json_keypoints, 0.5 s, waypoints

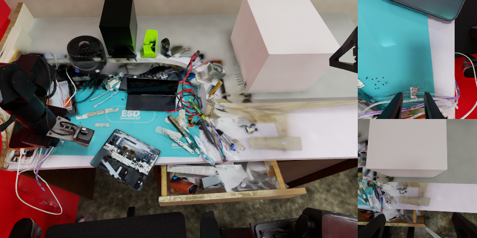R 277 -358 315, 52 -1 -86, -1 -100 0, 92. L 291 273 39, -1 1 -100, -95 30 1, 31. Camera 48 1 556, 48 -9 -87, -10 -99 5
{"right": {"points": [215.3, -357.4, 417.6, 277.7, -302.1, 314.7, 277.1, -414.1, 315.1]}, "left": {"points": [292.3, 271.7, 159.1, 266.7, 280.8, 39.5, 315.2, 265.5, 38.8]}}

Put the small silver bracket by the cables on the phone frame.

{"right": {"points": [215.3, -357.3, 417.7, 277.7, -302.1, 314.8, 277.1, -414.1, 315.2]}, "left": {"points": [295.9, 283.1, 137.3, 270.2, 292.4, 17.7, 318.9, 276.6, 16.9]}}
